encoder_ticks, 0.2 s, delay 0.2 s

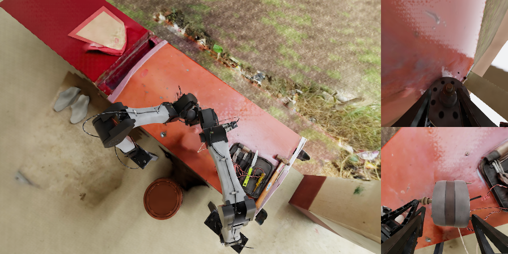R joints 52 124 113 -67 15 81, 325 33 123, 34 0 -94, -48 -86 -17, 92. L joints -18 97 48 -2 24 -81, 362 118 65, 43 -57 -70, 63 -37 68, 48. Camera 124 16 894, 19 15 -97, 63 -78 0
2640,3455,3333,1291,2221,2965,92,1839,3147,2597,2028,2321,1130,48

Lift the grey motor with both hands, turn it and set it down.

2641,3480,3323,1283,2220,2966,92,1827,3184,2633,2034,2318,1133,47
